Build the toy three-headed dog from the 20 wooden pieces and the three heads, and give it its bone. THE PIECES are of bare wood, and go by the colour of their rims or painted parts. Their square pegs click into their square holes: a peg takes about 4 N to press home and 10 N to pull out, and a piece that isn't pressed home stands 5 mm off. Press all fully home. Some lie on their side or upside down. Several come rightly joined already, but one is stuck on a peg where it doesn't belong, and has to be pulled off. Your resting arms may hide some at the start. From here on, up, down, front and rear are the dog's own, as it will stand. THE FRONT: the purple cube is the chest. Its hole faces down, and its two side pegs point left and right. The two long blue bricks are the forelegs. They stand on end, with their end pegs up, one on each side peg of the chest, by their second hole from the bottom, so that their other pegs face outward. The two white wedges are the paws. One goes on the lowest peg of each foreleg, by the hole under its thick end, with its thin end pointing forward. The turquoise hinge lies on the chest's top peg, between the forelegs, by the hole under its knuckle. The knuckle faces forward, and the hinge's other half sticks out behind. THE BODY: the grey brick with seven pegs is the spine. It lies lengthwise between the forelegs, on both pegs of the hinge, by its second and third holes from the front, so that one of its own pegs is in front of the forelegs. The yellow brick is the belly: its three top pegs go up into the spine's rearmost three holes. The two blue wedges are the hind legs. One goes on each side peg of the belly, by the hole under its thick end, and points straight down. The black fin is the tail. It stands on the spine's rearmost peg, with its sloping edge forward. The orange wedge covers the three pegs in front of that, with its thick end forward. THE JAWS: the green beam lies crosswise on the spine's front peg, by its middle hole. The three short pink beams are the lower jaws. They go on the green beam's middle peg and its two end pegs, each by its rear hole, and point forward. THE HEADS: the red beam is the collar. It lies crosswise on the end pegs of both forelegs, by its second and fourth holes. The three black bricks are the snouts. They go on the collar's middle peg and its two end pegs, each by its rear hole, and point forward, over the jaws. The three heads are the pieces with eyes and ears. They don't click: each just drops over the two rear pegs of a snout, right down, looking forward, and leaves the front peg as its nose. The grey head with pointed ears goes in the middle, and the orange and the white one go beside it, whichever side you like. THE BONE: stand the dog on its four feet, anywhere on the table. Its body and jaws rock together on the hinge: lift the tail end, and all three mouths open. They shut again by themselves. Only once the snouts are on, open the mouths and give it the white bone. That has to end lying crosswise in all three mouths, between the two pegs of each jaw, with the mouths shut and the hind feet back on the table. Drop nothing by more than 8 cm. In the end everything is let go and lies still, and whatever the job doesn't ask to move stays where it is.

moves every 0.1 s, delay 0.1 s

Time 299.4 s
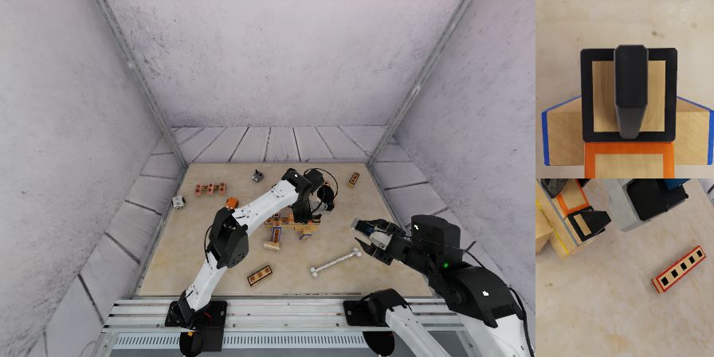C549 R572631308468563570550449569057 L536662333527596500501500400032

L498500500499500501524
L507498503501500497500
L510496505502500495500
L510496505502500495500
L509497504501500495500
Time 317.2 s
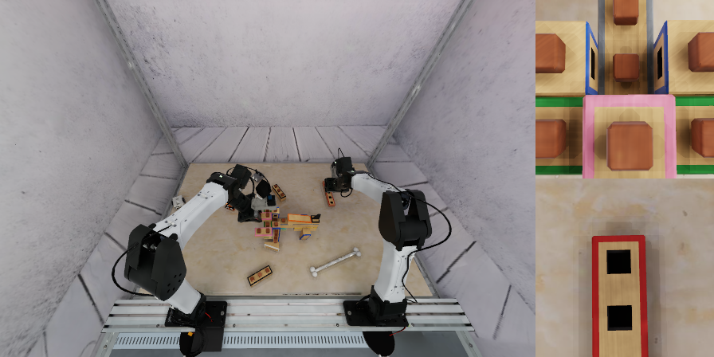C549 R582681390500586551600500499057 L492656332551586500501499400031

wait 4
L499500501
L498500502499499499490
L498500502
L498501502
hold
hold
L500502501
L500502501
L500502500
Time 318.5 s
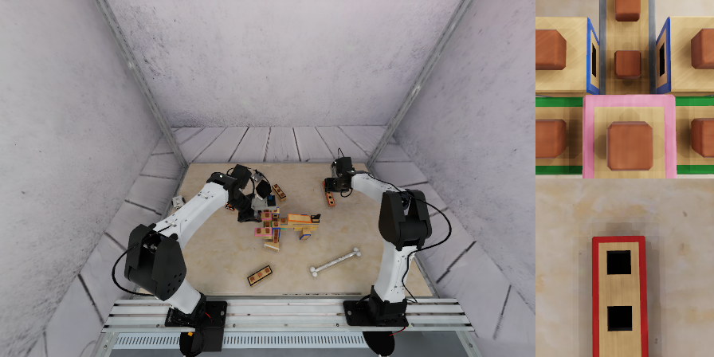C549 R582681390500586551600500499057 L491657332550587500501499400031

L500502500
hold
hold
L500501500
hold
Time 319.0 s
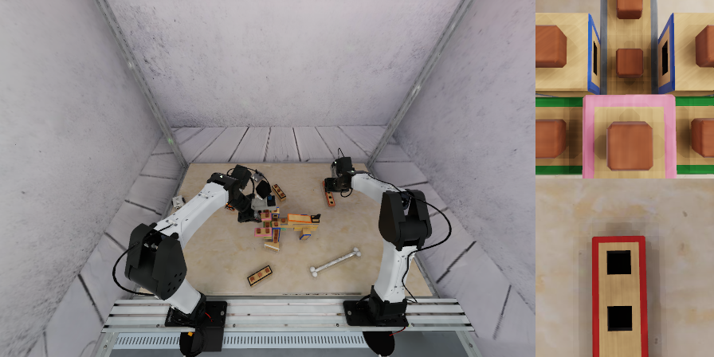C549 R582681390500586551600500499057 L491657332550586500502499400031

L501502499
L500503499
L500504500
L500505500
L500504500
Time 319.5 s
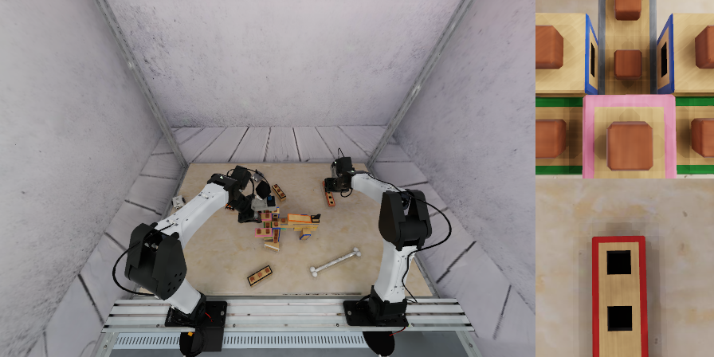C549 R582681390500586551600500499057 L492658332551586499502498400031

L499502500
L499501500
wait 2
R500511507 L498514497499500503490
R499521514 L496527495497500505490
R499528517 L495529494497500506490
